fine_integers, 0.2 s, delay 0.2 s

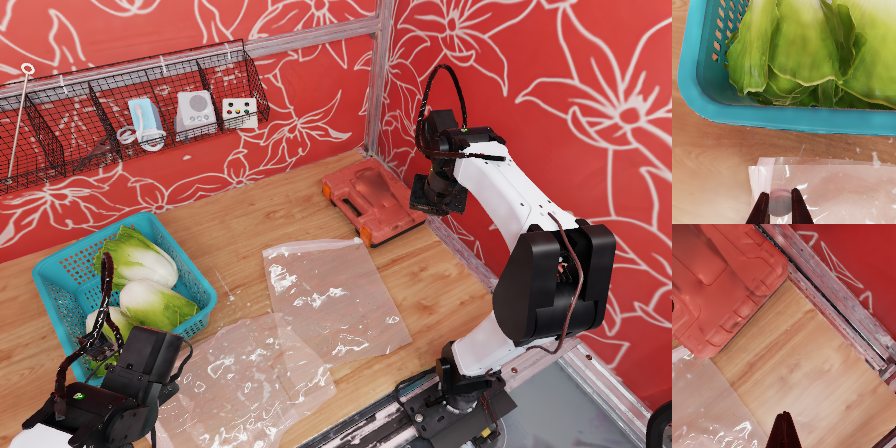R 284 -429 192, 27 -26 -93, -69 -72 0, 0. L 239 194 112, 57 18 -80, 30 -96 -1, 14. Camera -88 2 742, 59 -32 -75, -47 -88 1
28431,-42920,19224,27416,-11029,5274,0,23914,19357,11196,-28563,-4293,-9541,1420

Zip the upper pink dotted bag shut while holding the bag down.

28396,-42908,19158,27440,-11005,5217,0,24226,19375,11106,-28450,-4360,-9671,724
